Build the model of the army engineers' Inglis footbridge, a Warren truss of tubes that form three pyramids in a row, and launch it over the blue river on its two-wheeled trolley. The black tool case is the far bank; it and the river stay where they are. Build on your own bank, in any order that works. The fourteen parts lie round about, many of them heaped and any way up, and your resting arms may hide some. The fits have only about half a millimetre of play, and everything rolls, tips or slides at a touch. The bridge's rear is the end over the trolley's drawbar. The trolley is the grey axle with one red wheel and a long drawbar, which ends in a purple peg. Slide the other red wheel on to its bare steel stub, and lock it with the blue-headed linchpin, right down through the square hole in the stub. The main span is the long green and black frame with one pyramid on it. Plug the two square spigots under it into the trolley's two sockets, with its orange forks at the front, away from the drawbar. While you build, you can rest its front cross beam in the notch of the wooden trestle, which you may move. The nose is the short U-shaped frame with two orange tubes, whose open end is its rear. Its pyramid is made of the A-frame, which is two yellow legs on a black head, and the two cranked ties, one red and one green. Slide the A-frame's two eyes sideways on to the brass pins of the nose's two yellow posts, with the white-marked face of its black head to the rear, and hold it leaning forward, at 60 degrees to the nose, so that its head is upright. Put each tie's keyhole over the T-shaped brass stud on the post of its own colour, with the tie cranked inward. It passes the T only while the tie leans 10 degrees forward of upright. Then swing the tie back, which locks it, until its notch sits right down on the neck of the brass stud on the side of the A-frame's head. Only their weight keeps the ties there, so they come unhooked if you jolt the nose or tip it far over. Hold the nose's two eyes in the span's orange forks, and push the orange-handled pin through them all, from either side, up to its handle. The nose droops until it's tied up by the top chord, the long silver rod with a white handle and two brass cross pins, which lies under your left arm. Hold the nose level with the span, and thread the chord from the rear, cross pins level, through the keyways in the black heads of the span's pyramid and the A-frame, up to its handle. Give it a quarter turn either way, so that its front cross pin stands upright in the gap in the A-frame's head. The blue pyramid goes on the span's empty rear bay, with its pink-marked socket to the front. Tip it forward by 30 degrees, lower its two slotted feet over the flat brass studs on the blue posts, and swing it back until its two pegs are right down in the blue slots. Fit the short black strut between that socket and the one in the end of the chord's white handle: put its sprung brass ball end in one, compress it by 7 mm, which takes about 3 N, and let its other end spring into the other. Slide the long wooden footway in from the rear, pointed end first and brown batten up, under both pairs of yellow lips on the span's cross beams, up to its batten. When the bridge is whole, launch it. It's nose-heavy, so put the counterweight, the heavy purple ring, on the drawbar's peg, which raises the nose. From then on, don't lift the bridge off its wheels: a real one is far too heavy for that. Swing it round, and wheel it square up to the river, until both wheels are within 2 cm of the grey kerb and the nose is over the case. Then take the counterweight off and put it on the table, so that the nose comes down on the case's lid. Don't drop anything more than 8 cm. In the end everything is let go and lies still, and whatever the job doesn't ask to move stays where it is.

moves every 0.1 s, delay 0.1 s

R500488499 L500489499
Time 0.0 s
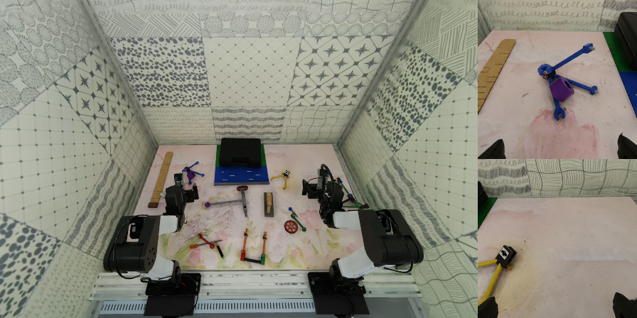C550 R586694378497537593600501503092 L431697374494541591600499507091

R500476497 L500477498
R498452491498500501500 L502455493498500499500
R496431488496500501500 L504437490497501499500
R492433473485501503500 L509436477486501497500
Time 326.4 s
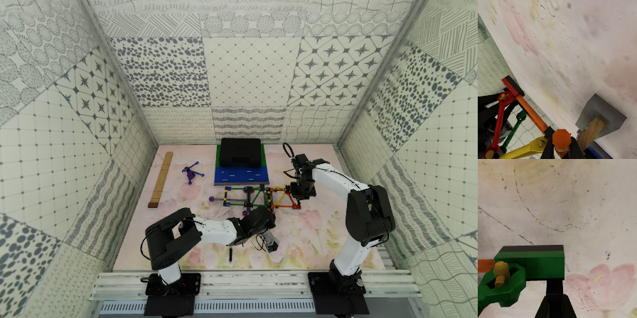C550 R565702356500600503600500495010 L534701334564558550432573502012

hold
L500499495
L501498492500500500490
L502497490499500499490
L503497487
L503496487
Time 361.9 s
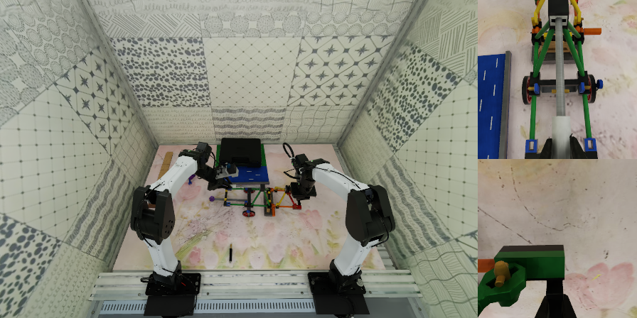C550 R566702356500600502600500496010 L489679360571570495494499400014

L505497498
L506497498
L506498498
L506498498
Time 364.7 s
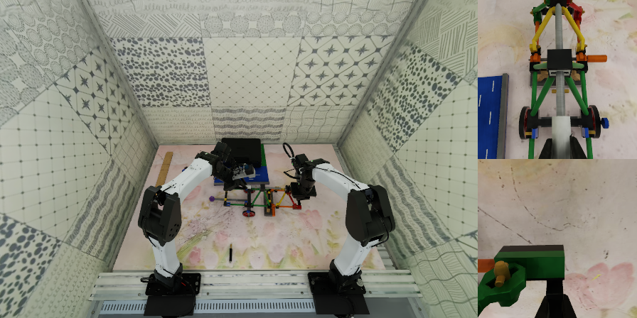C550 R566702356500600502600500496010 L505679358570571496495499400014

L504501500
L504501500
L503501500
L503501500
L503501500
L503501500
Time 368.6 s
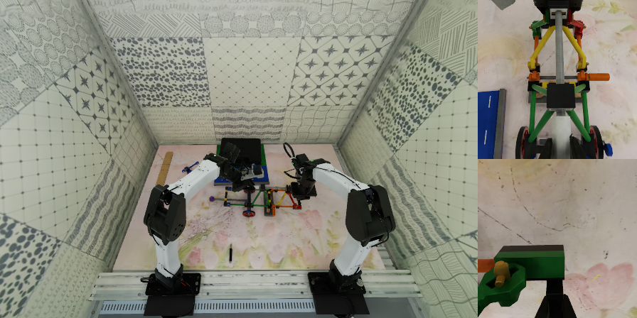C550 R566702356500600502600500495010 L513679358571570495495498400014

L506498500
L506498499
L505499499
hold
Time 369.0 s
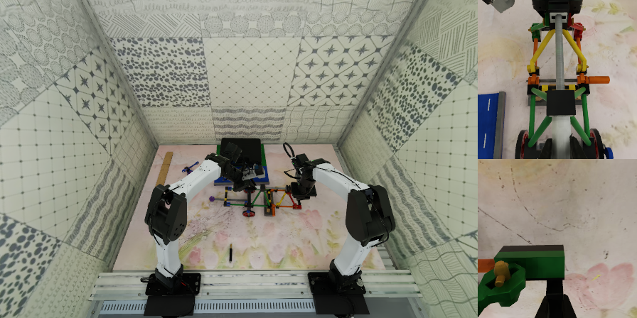C550 R566702356500600502600500496010 L515679358571570495495498400014

hold
hold
hold
hold
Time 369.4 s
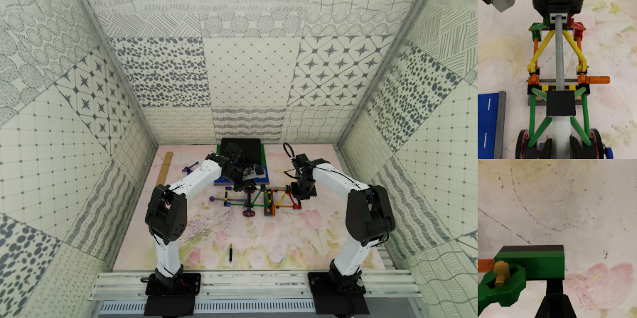C550 R566702356500600502600500496010 L515679358571570496495499400014

hold
L499498498508502499490
L497497496516502498490
L497498496522502498490
L497498496525502499490
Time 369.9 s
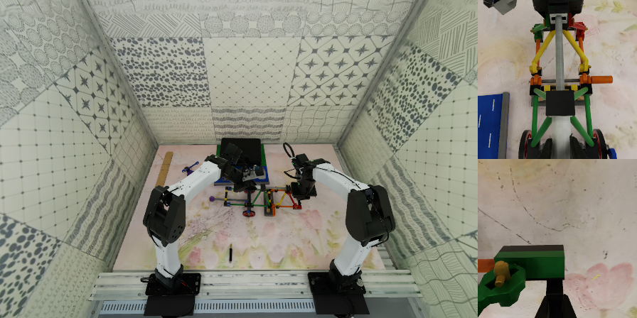C550 R566702356500600502600500496010 L515679358572570503495508400014

L498498498526502499490
L497498497525502499490
L497498498525502499490
L497498497525502499490
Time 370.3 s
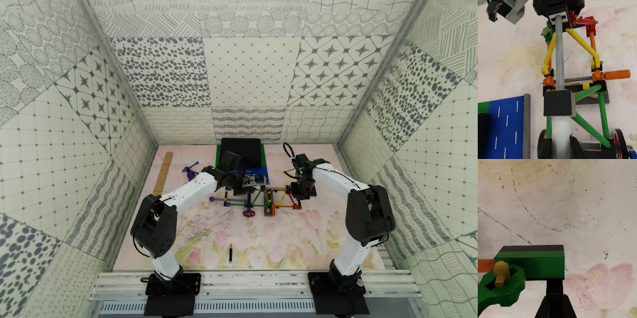C550 R566702356500600502600500496010 L515679358572566519496532405014

L497499497525502499490
L497498497526502500490
L497498497526502500490
L497498497525502500490
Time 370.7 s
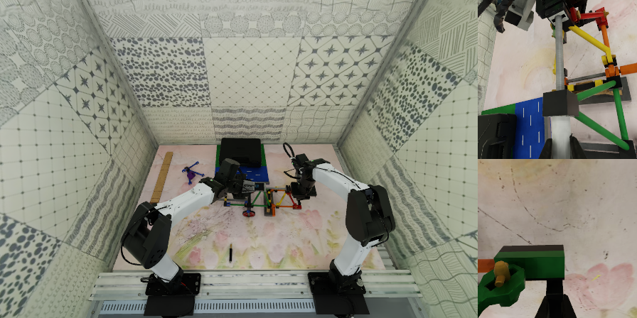C550 R566702356500600502600500496010 L515679358573559535496554416014

L497499497525502500490
L497499497526502500490
L497499497526501500490
L497499497526501500490
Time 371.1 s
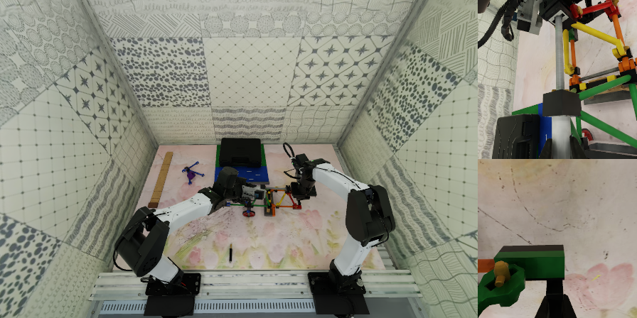C550 R566702356500600502600500496010 L515679358573548547497573431014

L497503497524501501490
L497506497521502501490
L497508497517502502490
L497508497518502502490
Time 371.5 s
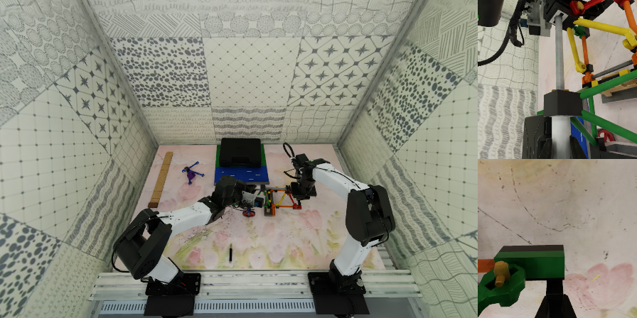C550 R566702356500600502600500496010 L515679358574537556497585448014

L497508497521501502490
L497507497524501502490
L497507496525501502490
L497506496524501502490
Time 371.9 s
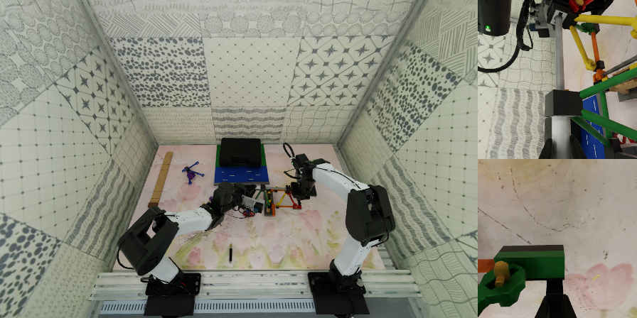C550 R566702356500600502600500496010 L515678359574523563498594467014

L497506495524500502490
L498502497524500500490
L499497498525500499490
L499497498518500499490
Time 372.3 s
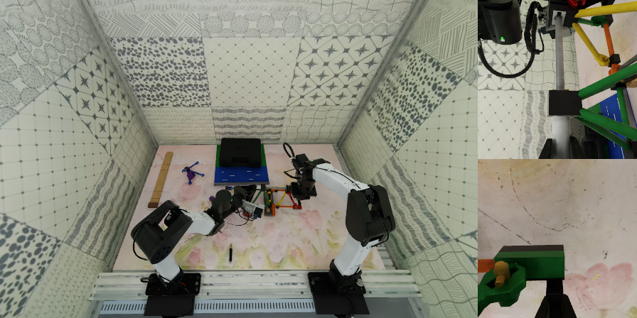C550 R566702356501600502600500495010 L515678359575506566499600491014

L498498498511500500490
L497499497505500500490
L497499497
L497499497
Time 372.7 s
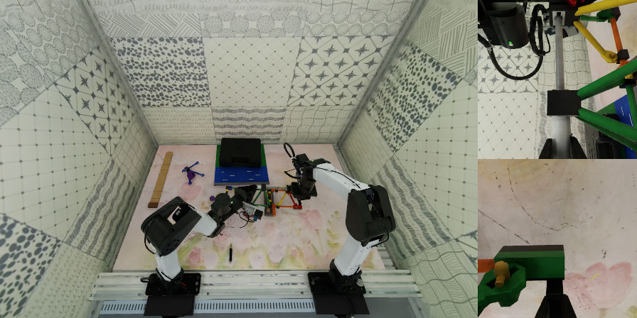C550 R566702356501600502600500495010 L516678359575502566500600498014

L497499497
L497500497
L497500497
L498500497
L498499498
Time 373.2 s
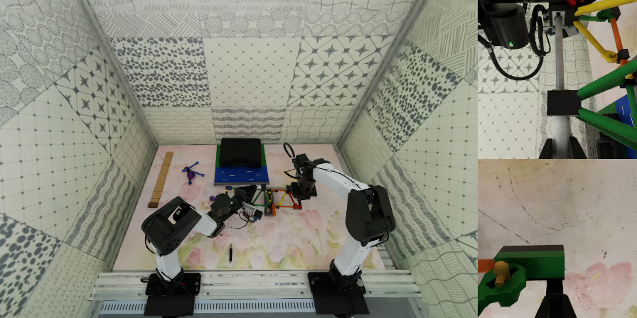C550 R566702356501600502600499495010 L515678359575501566500600499014

hold
hold
hold
L497500501
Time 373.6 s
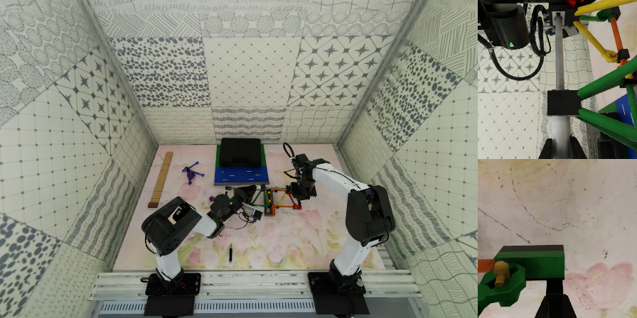C550 R566702356501600502600499495010 L515678359575500566500600500015

L495500502500499500490
L496500502500499500514
L496500502500499500514
L496499502500499500512
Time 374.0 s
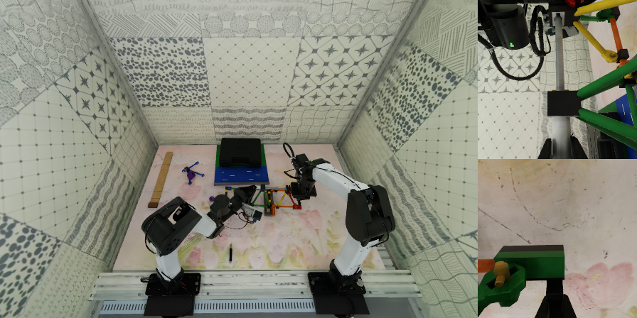C550 R566702356501600502600500495010 L515678358576501565499600500027

L495498505
L494497507500497499500
L494497507500496499500
L494497507500496499500
L495497506500497499500
L496497505
L496497505
L497497504
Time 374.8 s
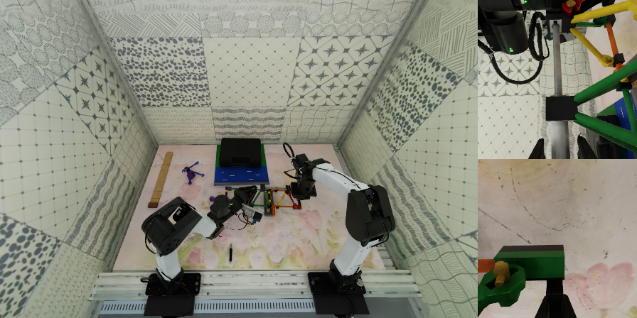C550 R566702356501600502600500495010 L515679357576501565499600500027

L497497503
L499497502
L500497501
L500497500
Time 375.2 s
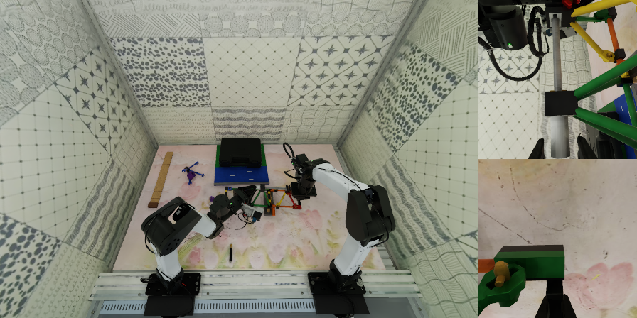C550 R566702356501600502600500495010 L514679358575501566499600500027

L500498500
L500498500
L500498500
L500498500
L501498500
L501498500
L501498500
L501498500
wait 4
L491498495500499500500
L482498490
L479487481497498501500
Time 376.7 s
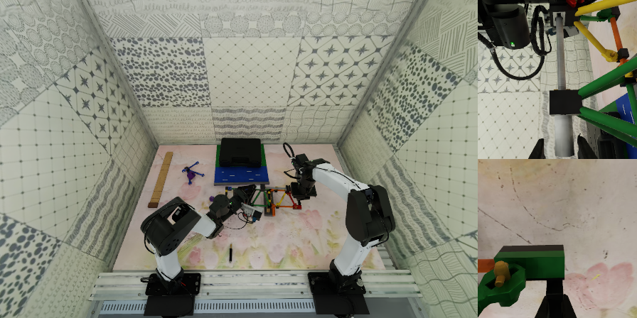C550 R566702356500600502600500495010 L513677358575499566500600501027

L480478476493498502500
L489450483490496503500
L495440491485494506500
L503445496479494511494
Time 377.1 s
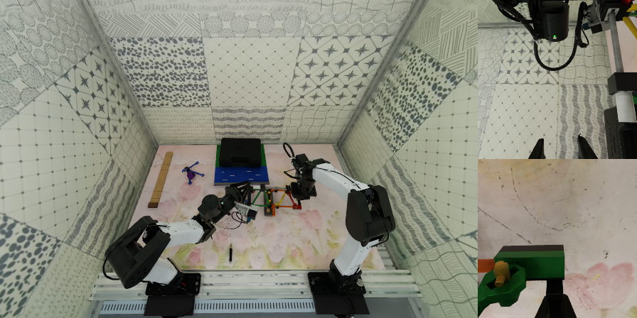C550 R566702356500600502600500495010 L507652352572492569507600504027

L506456498474493515494
L526498480470499520492
L545530461469504523495
L559553447471508525494
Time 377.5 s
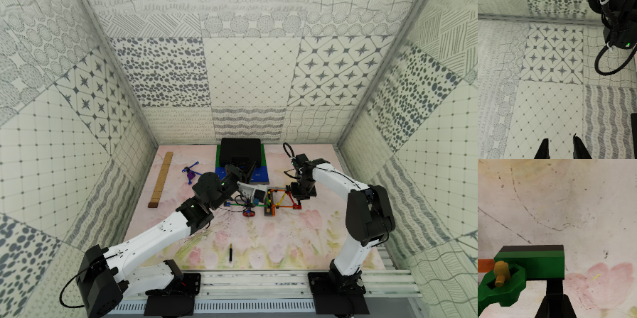C550 R566702356500600502600500495010 L515625345573501568507599492018

L562555444475508525500
L548568458481501523494
L534579469485496521495
L514599487488489520500
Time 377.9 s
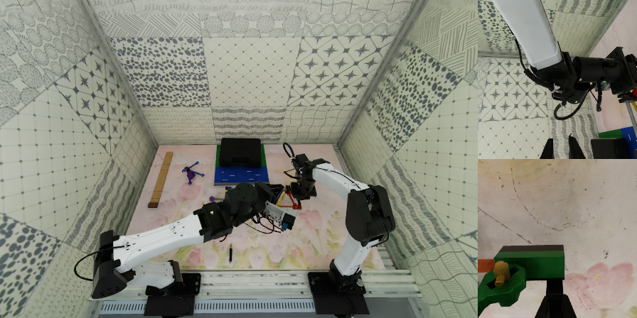C550 R566702356500600502600500495010 L535638328577526557488595473010

L503610498491485519500
L497615503493484517500
L498608504496484513500
L499597503499486509500
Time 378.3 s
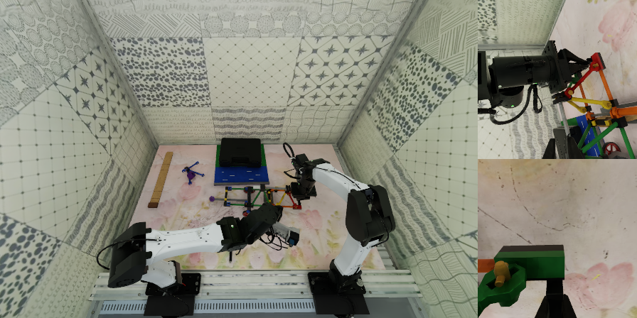C550 R566702356500600502600500495010 L535672327562546563473588462010

L500591503501487506500
L499571507501489503490
L499554511502490501490
L499528514502492499500
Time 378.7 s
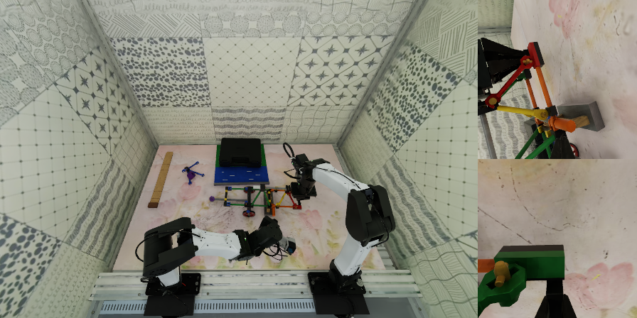C550 R566702356500600502600500495010 L535697328551551569470586458000

L498516514502493499500
L496511510501495500500
L496510507500496502500
L497512503500498503500
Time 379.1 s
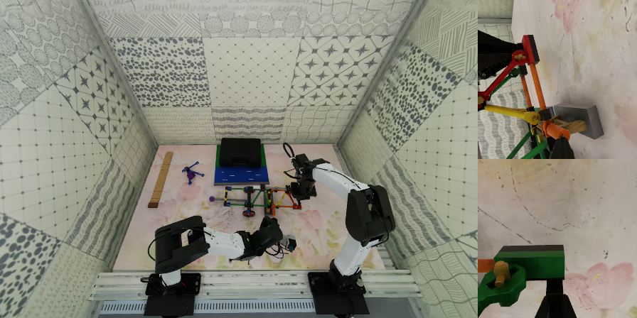C550 R566702356500600502600500495010 L536698331550548572476588459000

L497513501499499504500
L497513501499499504500
L497513501499499504500
L497511501500499503500
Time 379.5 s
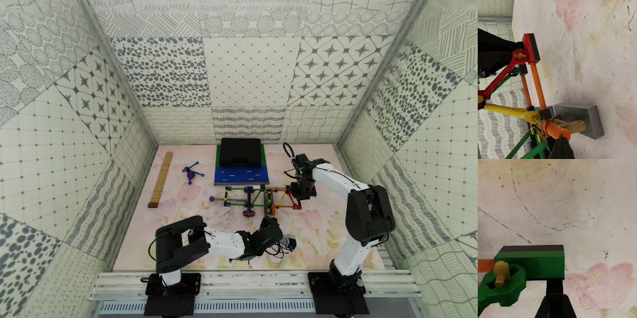C550 R566702356500600502600500495010 L536699331549549572475587458000

L497507501
L498503501
hold
hold
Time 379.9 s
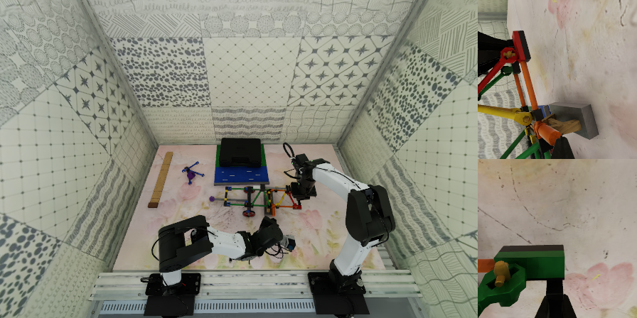C550 R566702356500600502600500495010 L535701332547549573474587458000

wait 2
L499502502
L499504505
L499504505
L500503504
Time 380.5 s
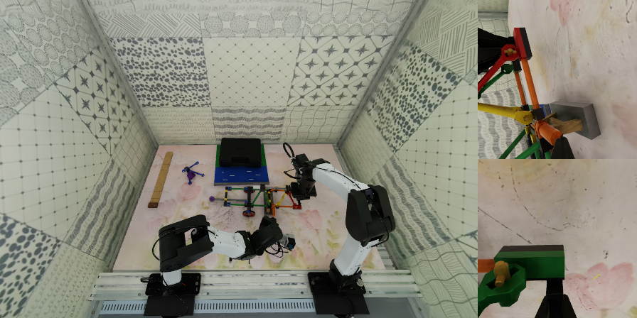C550 R566702356500600502600500495010 L534701333547549574475587458000

L501501502
L502500503
L503501503
L503501503
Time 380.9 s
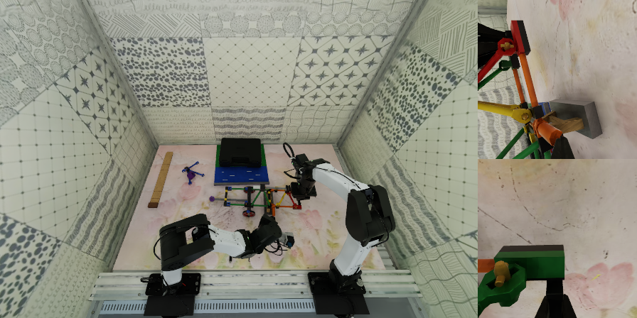C550 R566702356500600502600500495010 L534701334546549574475587458000

L503500504
L504498503
L504498502
L504497501
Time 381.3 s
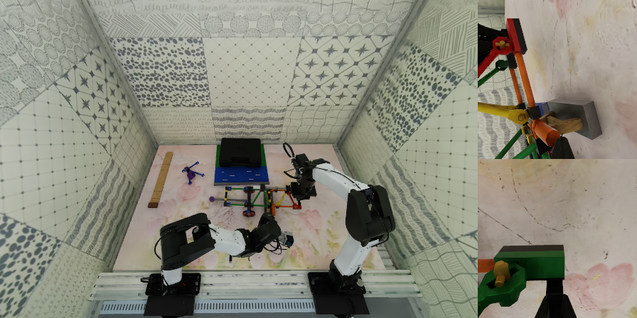C550 R566702356500600502600500495010 L534702335546550574474587458000

L504497501
L504497501
L504497501
L504497501
L504497501
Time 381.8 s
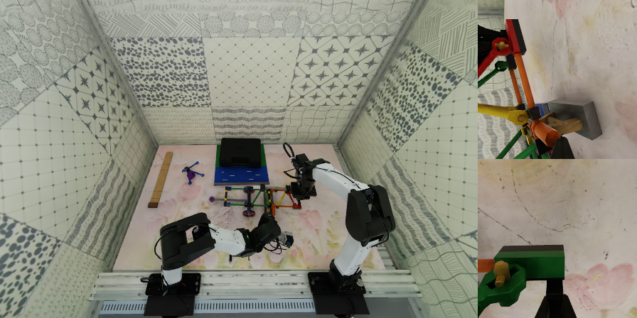C550 R566702356500600503600500495010 L534702335546550573473587458000

L504497501
L503497501
L503496501
L503496501
L503496501
